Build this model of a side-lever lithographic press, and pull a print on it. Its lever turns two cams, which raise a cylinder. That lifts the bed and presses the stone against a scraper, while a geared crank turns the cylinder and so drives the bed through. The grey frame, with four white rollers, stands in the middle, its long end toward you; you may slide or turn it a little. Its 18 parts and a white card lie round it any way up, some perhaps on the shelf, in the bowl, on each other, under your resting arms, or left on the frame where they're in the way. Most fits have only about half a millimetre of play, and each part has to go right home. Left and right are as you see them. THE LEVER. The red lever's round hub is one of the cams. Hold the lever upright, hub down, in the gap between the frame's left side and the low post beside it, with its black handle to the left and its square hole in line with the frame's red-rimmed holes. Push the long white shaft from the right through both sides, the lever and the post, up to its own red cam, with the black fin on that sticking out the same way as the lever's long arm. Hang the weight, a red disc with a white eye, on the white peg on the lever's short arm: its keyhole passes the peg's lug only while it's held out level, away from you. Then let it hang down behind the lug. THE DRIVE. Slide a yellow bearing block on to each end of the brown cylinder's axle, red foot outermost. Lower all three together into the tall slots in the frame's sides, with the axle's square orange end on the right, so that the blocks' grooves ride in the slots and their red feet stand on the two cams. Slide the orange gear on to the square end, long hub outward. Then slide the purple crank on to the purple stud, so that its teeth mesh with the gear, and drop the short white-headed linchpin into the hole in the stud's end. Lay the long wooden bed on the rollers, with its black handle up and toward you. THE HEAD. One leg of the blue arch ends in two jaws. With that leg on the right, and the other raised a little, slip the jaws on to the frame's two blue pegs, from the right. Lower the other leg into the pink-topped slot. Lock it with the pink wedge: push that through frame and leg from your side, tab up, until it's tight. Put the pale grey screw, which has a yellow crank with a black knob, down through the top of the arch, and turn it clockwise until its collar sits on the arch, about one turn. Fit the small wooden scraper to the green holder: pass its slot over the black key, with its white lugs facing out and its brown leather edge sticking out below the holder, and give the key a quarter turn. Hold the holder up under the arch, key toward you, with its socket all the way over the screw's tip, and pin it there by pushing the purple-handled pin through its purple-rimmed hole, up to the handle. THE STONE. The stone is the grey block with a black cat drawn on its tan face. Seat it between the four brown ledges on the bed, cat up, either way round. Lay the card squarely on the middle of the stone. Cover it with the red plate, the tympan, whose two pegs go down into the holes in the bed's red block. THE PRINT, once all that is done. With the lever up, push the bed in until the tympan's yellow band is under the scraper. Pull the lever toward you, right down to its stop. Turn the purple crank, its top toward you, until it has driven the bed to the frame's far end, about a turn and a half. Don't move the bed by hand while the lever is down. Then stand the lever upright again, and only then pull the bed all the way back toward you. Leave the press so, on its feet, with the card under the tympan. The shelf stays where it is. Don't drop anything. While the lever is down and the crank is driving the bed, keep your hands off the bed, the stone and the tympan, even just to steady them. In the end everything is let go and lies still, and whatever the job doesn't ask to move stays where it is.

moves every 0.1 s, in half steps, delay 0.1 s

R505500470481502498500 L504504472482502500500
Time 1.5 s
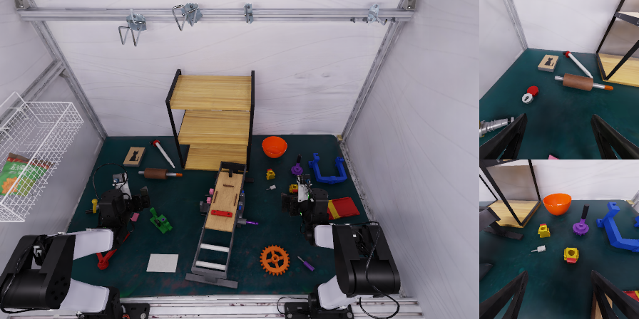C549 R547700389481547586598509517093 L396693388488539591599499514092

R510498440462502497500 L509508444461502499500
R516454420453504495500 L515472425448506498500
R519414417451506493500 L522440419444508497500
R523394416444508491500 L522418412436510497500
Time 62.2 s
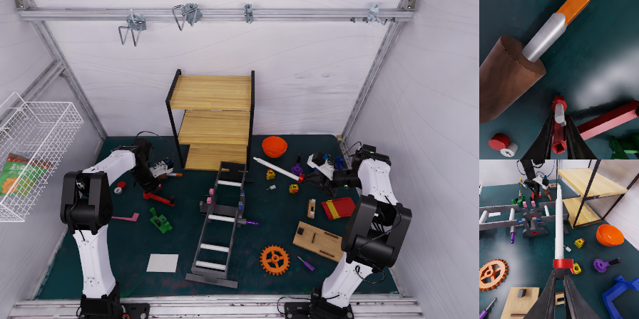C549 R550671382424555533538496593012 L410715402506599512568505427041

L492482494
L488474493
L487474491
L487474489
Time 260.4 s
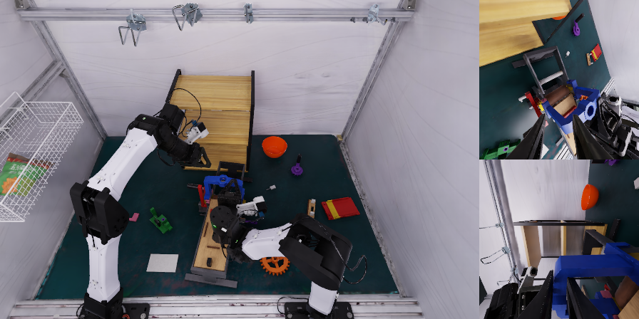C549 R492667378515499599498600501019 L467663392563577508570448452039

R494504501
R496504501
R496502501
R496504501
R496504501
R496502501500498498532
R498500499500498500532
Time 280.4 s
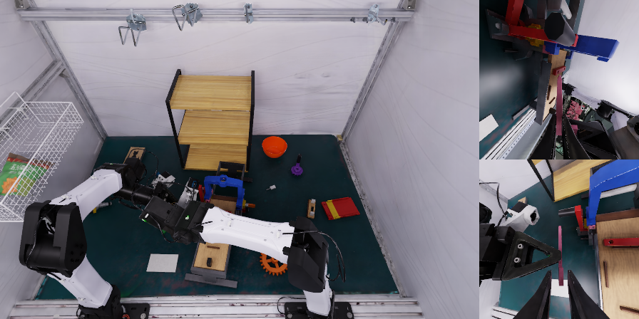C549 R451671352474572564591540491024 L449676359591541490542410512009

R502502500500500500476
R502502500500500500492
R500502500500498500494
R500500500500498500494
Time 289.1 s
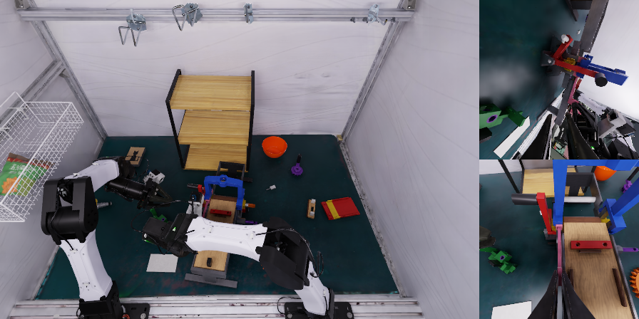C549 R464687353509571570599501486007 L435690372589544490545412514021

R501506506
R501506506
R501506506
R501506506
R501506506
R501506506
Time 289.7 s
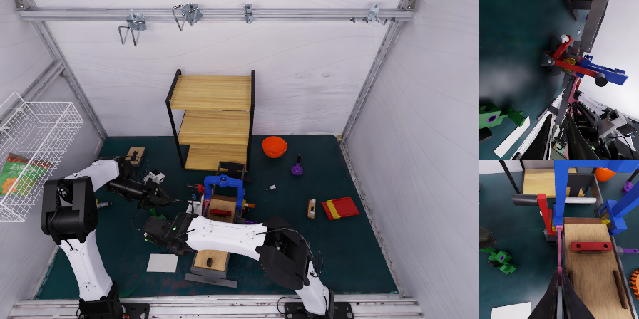C549 R464687354508571570599502486007 L435690372589544490545412514021

R503506503
R502504500
R502504500
R502502500
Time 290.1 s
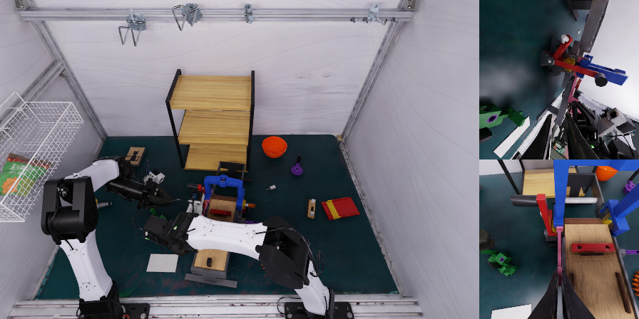C549 R464687354508571570599502486007 L435690372589544490545412514021

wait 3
R500500508500498502494
R496502519503496503494
R498500527
R501494529503498503494
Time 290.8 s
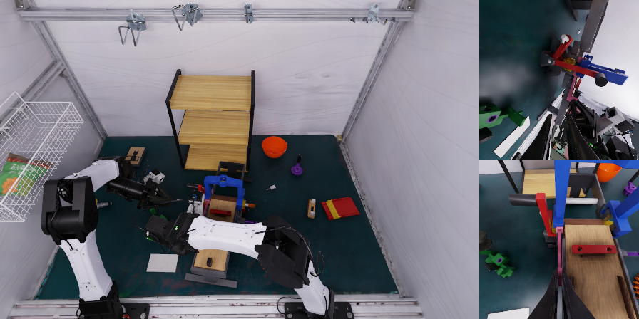C549 R464688356508570571599501487007 L435690372589544490545412514021

R502492526
R502492524
R502492524
R500494525
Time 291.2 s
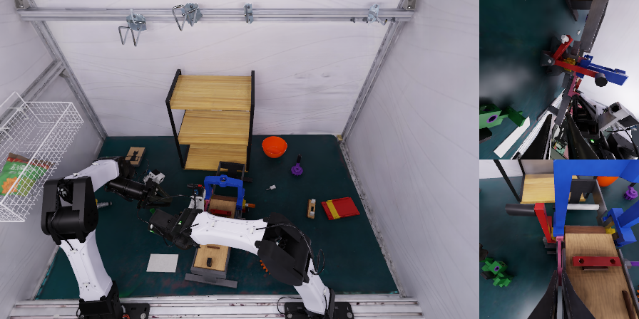C549 R465688361508569572599501487007 L435690372589544490545412514021

R500494525
R502496524
R500494527
R501496531
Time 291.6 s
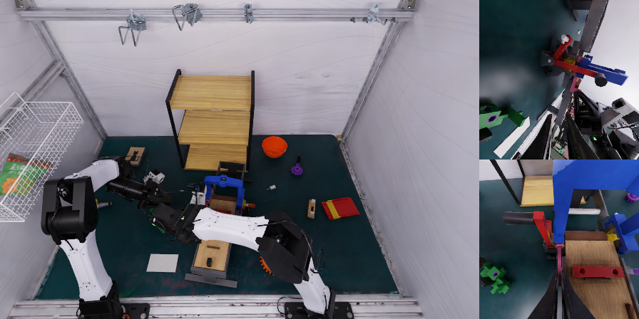C549 R466688363508569572599501488007 L435690372589544490545412514021

R503494538499502504494
R507494546
R506494542
R505494538
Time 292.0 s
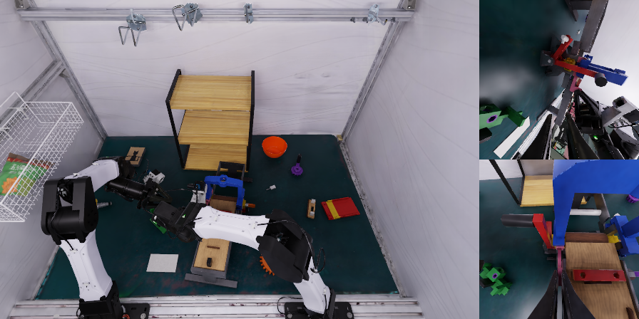C549 R466688365508569572599501488007 L435690372589544490545412514021

R504494536
R504494534
R504494534
R503494532
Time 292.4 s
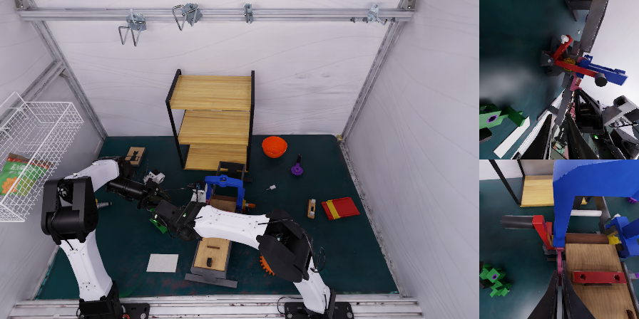C549 R466688365508569572599501488007 L435690372589544490545412514021

R503494532
R503494532
R503494530
R504494526
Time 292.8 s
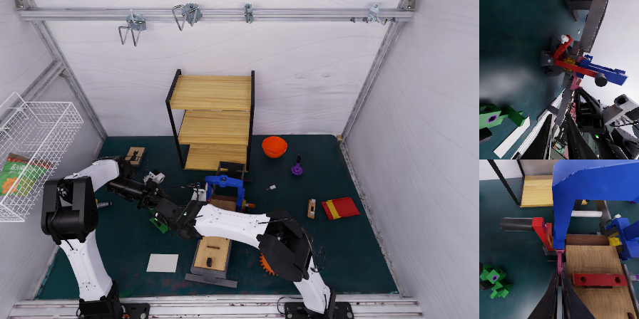C549 R466688368507570571599502488007 L435690372589544490545412514021

R501496512
R500496510
R500496508
R500496508
R500496508
R500496508
R500496508
R500496508
R500496508
R500496508
R500496508
R500498502500502502515
R498500499500500500515
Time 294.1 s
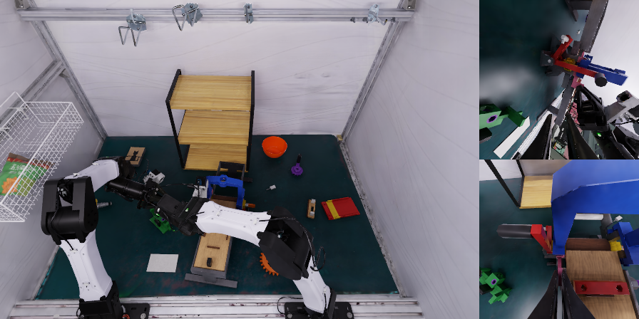C549 R466688368507570571599502488009 L435690372589544490545412514021

R498500499500500500512
R488496482
R486496475498494500500
R483496473498494500500
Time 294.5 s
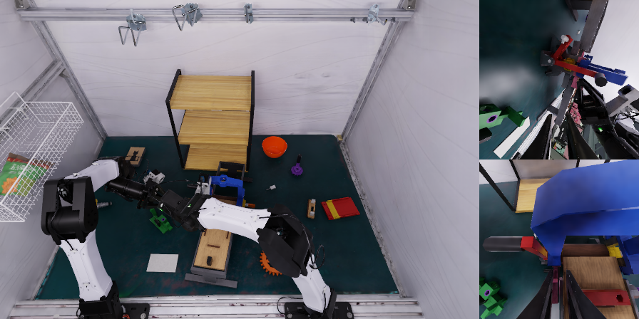C549 R468689372509569571599501486020 L435690372589544490545412514021

R483496473498494500500
R483496473497494503500
R488496476
R489496478
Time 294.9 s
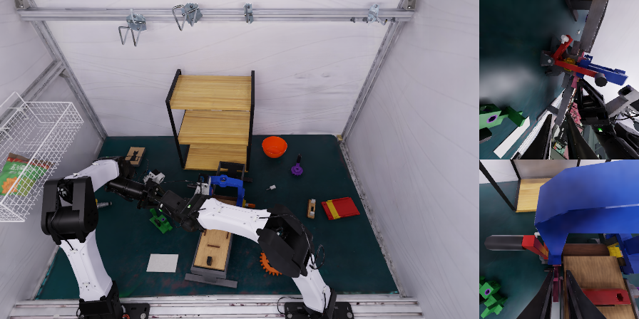C549 R467689371509569571599501487020 L435690372589544490545412514021

R494496485
R498496492
R501496496
R500496498
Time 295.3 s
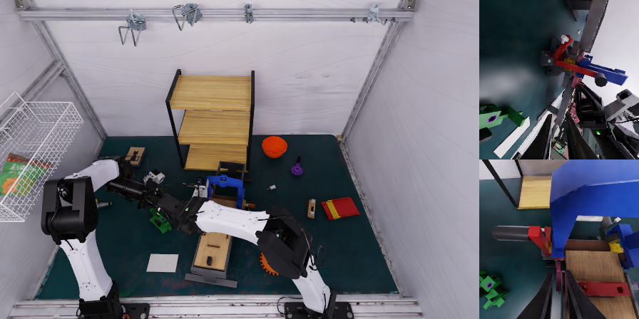C549 R467689369509570571599500488020 L435690372589544490545412514021

R500496498
R500494498
R500494500
R502494500
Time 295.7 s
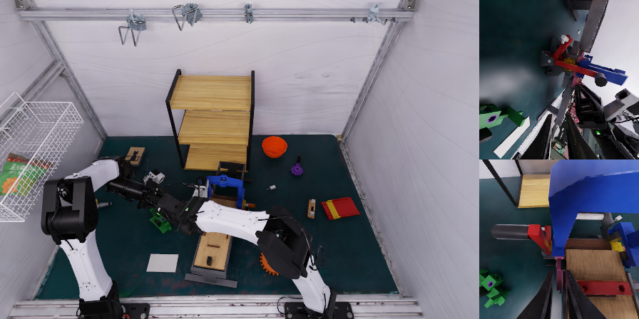C549 R467689369508571570599501488020 L435690372589544490545412514021

R502492500
R502492501
R502496501
hold
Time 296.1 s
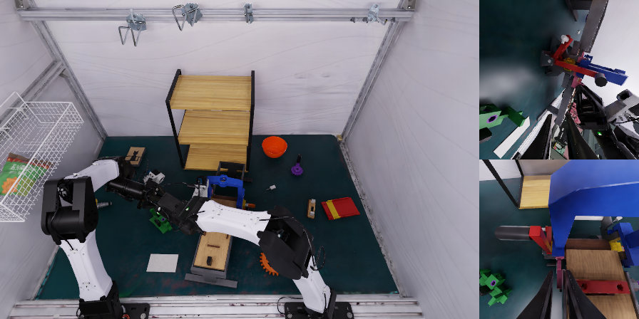C549 R466688369507571571599502488020 L435690372589544490545412514021

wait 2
R502498491499500496500
R504494483
R504484472
R501470463500502498500
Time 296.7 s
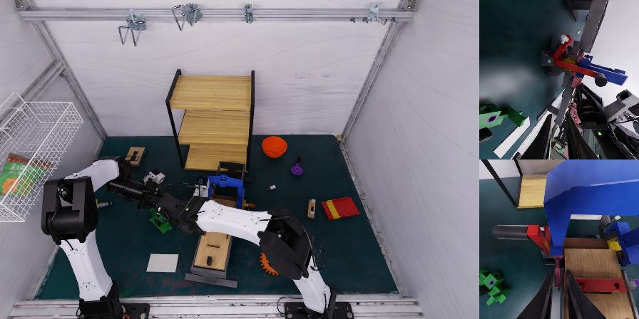C549 R467688367508571570599501488020 L435690372589544490545412514021

R508468455495502497500
R514468454493504496500
R533472439484506492500
R548476425475508490500
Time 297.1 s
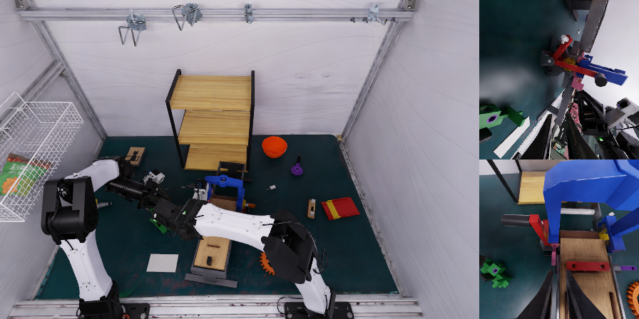C549 R469684360510573567599498487020 L435690372589544490545412514021

R567474394458512487525
R584470369445514486525
R598474358430516492513
R609482353419518495500
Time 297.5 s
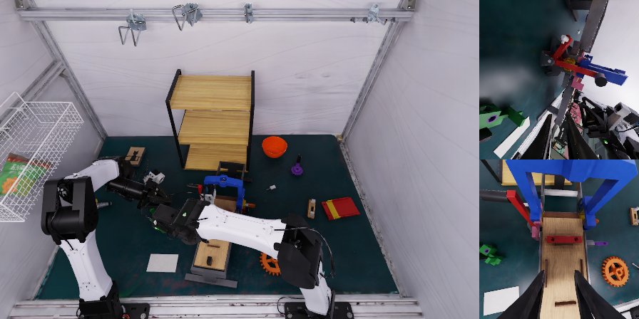C549 R478679345515586549598493483045 L435690372589544490545412514021

R619502369408518503500
R626524382401516509500
R632546417400518522500
R626554441406516537500
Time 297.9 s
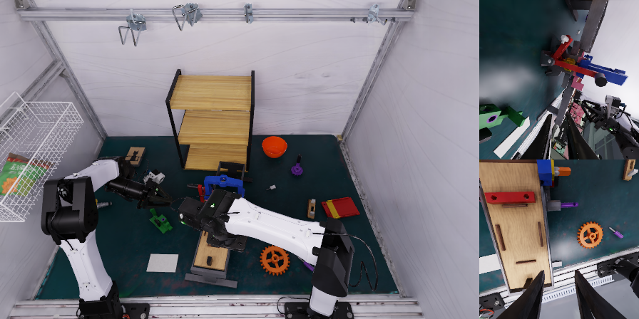C549 R502681329510600501595491471045 L435690372589544490545412514021

R615570481418518546500
R602582513432520553500
R579586537450518551500
R565586548462516546500
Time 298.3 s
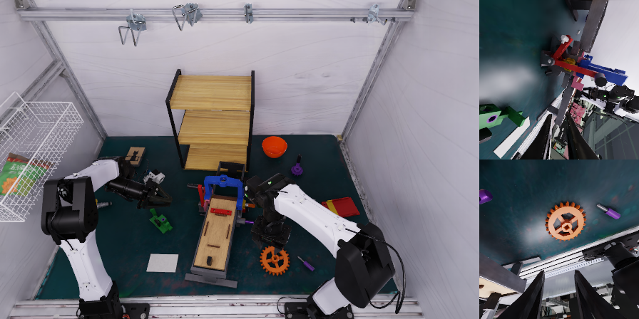C549 R523692331488595471588496452045 L435690372589544490545412514021

R539572544473510535500
R525560537477506526500
R505542511485500516500
R491532490488496511500
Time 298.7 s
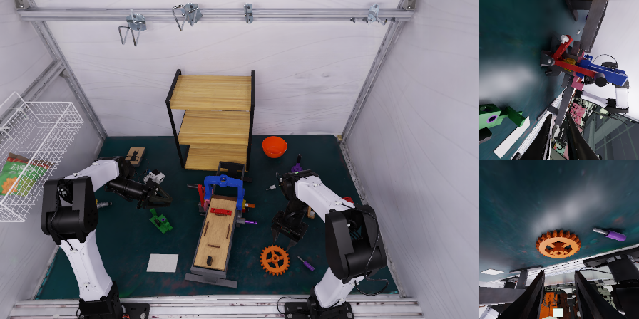C549 R530702338474589463583501444045 L435690372589544490545412514021

R488520482489496507500
R490514482489496507500
R491510488491496504500
R491508488491496504500
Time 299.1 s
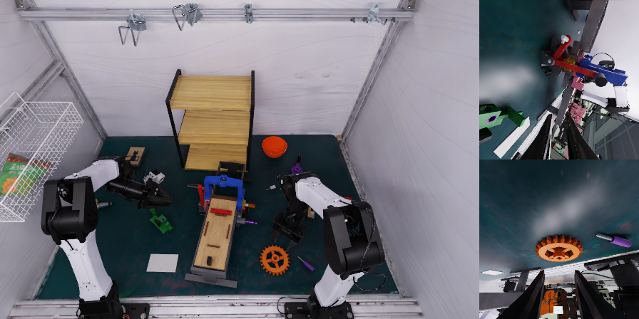C549 R530704337473589463583502445045 L435690372589544490545412514021

R492508485489496505500
R492508485489496505500
R494508485488498503500
R497504486492498502500
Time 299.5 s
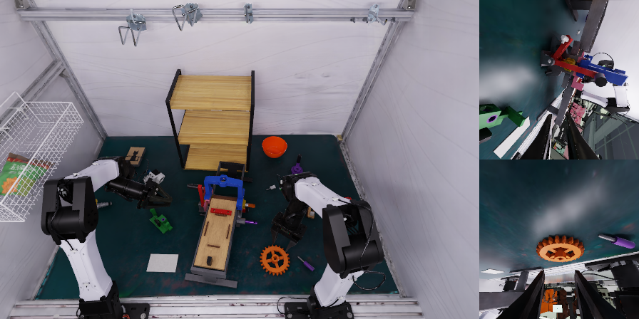C549 R529705337472588461584502445045 L435690372589544490545412514021

R498500490
R501498494
R501498496
R501498496
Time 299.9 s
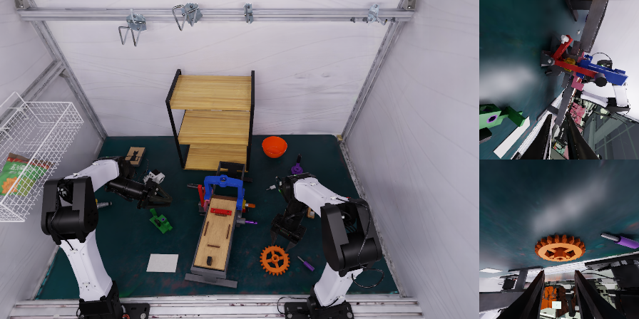C549 R528705336472587460584502446045 L435690372589544490545412514021

hold
hold
hold
hold
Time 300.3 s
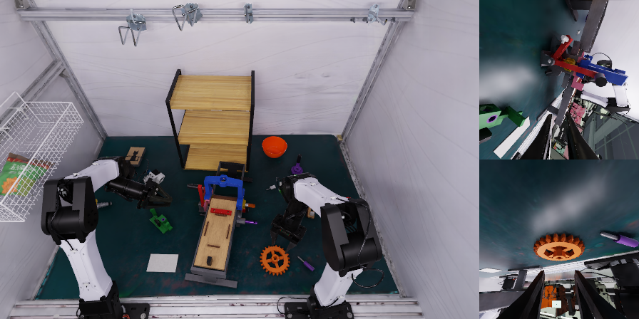C549 R529705336472587459584502446045 L435690372589544490545412514021

R494516499502502501500
R485530497
R483540496
R479544499505502503500
R485542497505504503500
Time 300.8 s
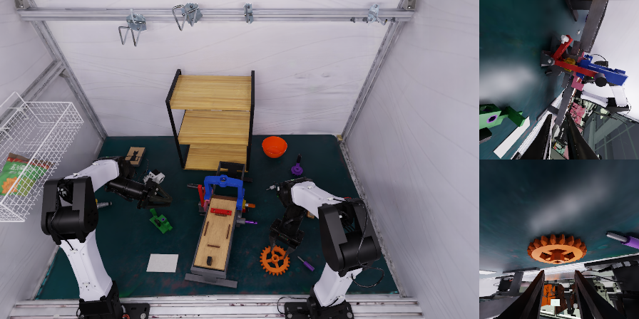C549 R527709332473586457585501447045 L435690372589544490545412514021

R488538493502504501500
R490526502
R490514511506504501500
R494508516506504501500
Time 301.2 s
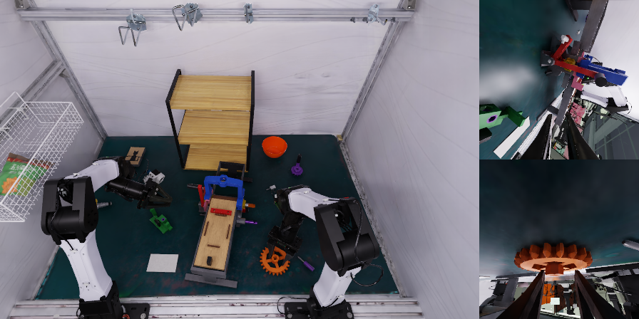C549 R526713329472585456585500447045 L435690372589544490545412514021

R495506515506504501500
R497504513
R496504511
R496504509
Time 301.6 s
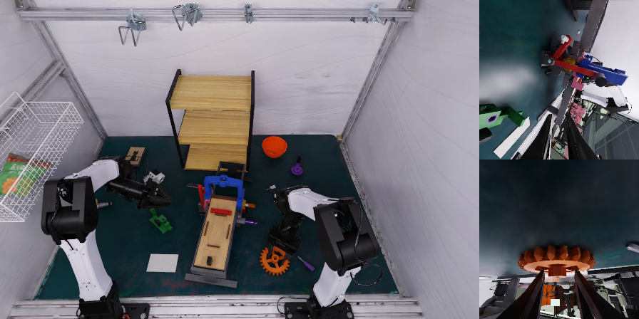C549 R526714330472586457585501447045 L435690372589544490545412514021

R497502507
R499502504
hold
hold
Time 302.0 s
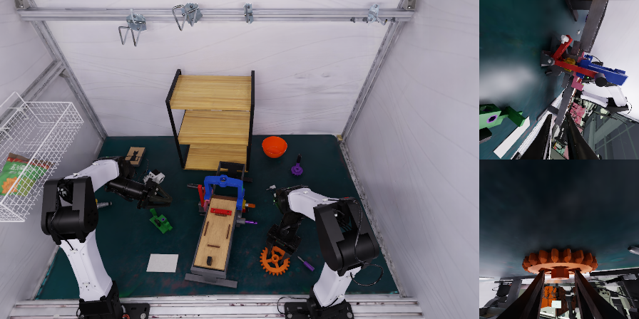C549 R525714331471586459584502446045 L435690372589544490545412514021

hold
hold
R500500498500500500460
R500500498500500500460
R500500498500500500476
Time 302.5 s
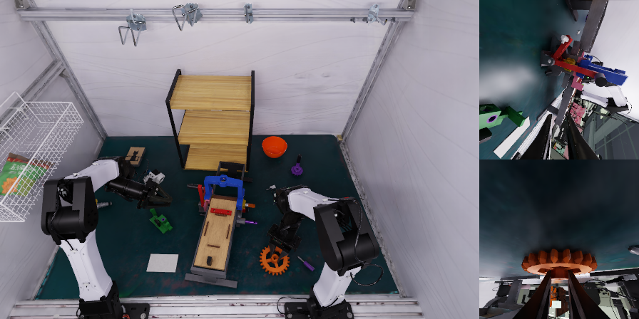C549 R525714331471586459584502446025 L435690372589544490545412514021

R500500498500500500476
R500500498500500500476
hold
R501490496498500500490
R502482491496500499490
R502464489496498501490
R502446489495496503490
R498418499502490510490
R492396508509484519490
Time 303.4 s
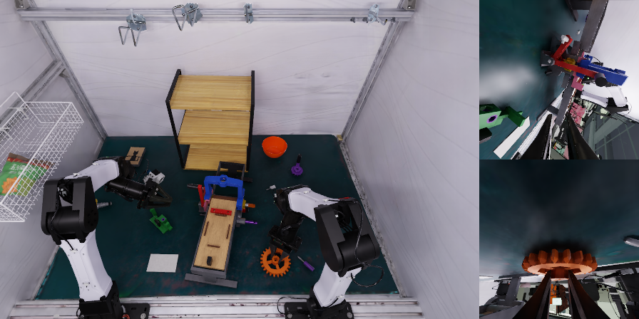C549 R525708330471585457585502447025 L435690372589544490545412514021

R484376526525470535490
R478368536538456548490
R475386551553446557490
R475406557561442559490
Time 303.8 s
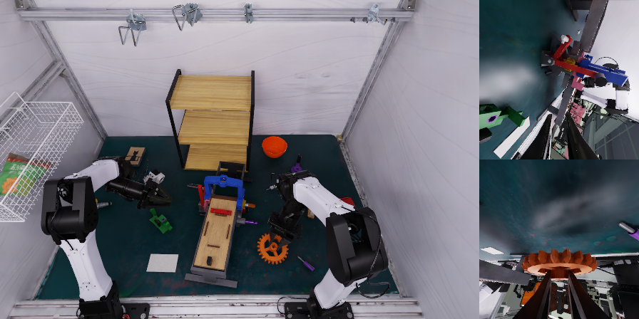C549 R522693337462586466589525463025 L435690372589544490545412514021

R475432559567438558490
R476444565575438554490
R476450573582438552490
R476450582590438551490
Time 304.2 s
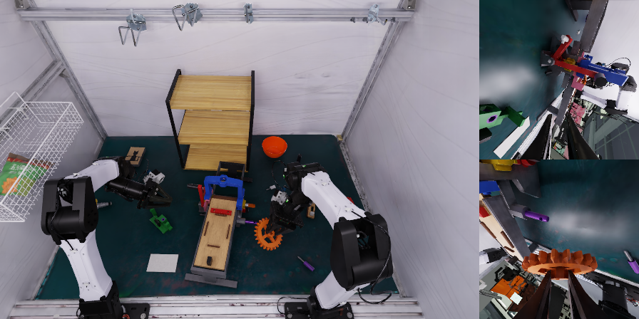C549 R519688344448582476585553498025 L435690372589544490545412514021

R479452583595438547490
R481452583599438544490
R484454582602440540490
R485456577603442537490
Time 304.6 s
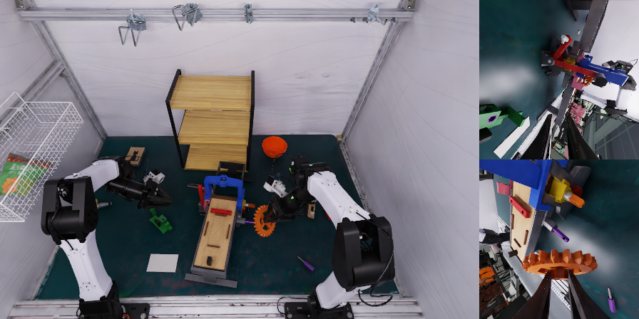C549 R517685354437577491568561541025 L435690372589544490545412514021

R488460573604442533490
R492462570605444528490
R494462569611446525490
R496464569614446522490
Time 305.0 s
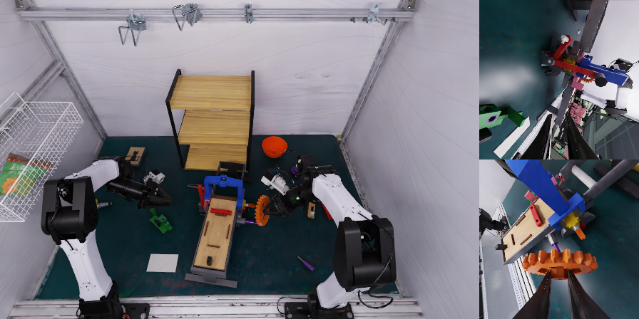C549 R517684362428569504546544577025 L435690372589544490545412514021

R500472568615450518490
R502478569617452515490
R505496563608458511490
R504508561601462509490
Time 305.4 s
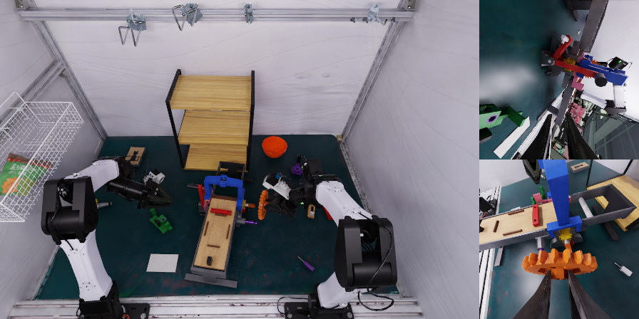C549 R518687368422560516526507596025 L435690372589544490545412514021

R502528553582472507490
R501544547565478505490
R492544535547486505490
R486536528536490506490
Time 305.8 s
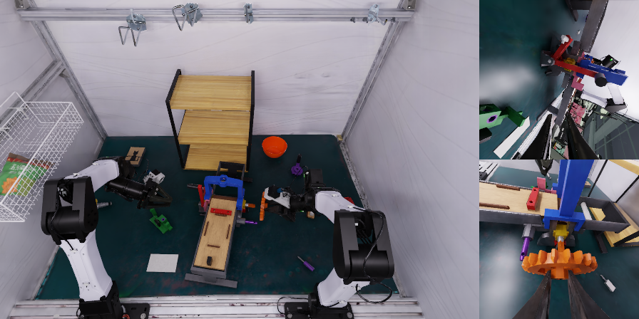C549 R518699371419555522515483597025 L435690372589544490545412514021

R478512522526492506490
R474494519518492506490
R476480518516494506490
R485480516512496507490
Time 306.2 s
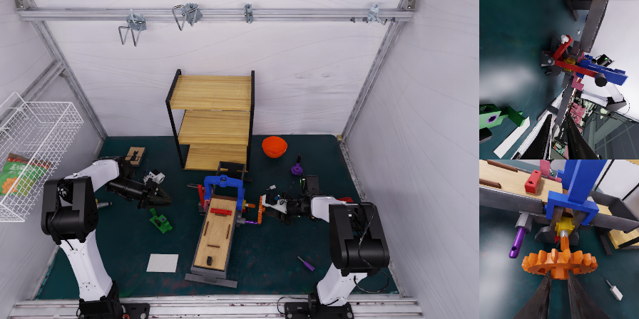C549 R515702371418553522512478597025 L435690372589544490545412514021

R494482516510498506490
R495484514510498506490
R495484514508498506490
R495484514508498506490
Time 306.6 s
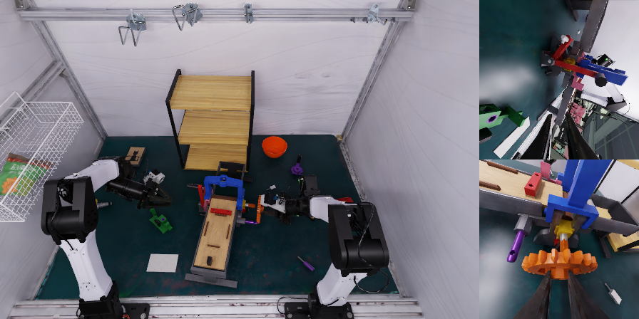C549 R515701372418553523513477596025 L435690372589544490545412514021

R496486509507498504490
R498488509505498505490
R497490507
R499492506
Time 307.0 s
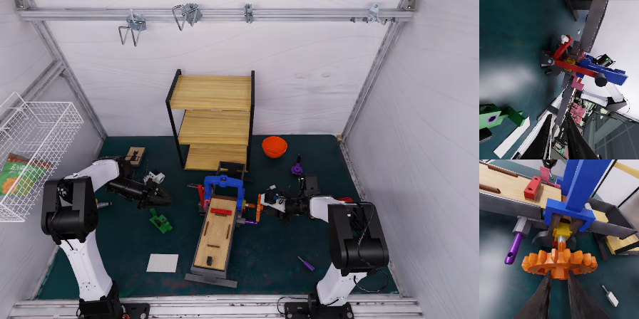C549 R514700372417550523512475596025 L435690372589544490545412514021

R501494506
R501496506
R501498504
hold
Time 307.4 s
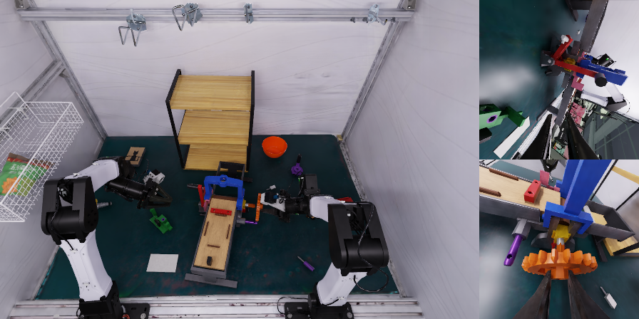C549 R514700373416550524512475596025 L435690372589544490545412514021

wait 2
R500496508512502497490
R499492513524502496490
R499496506524502496490
R500504492519502495490
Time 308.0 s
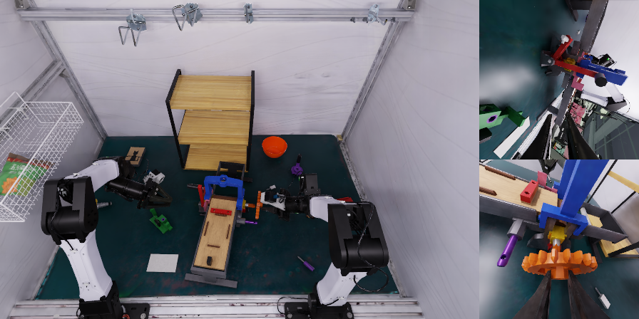C549 R514699374416548527512468594025 L435690372589544490545412514021

R500502492516502496490
R501496496511502495490
R500494500509502496490
R500494498507502496490
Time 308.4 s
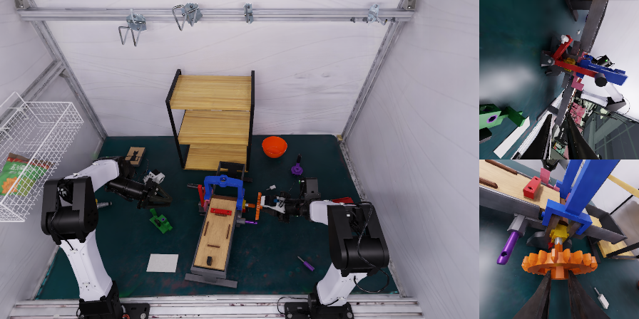C549 R514700374416547529512465593025 L435690372589544490545412514021

R501496496505502497490
R501496494505502495490
R501498496503502495490
hold
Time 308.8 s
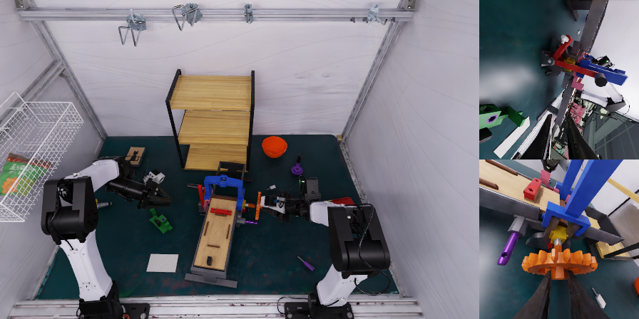C549 R514699374417547530512462592025 L435690372589544490545412514021

R502506500
R501506498
hold
hold
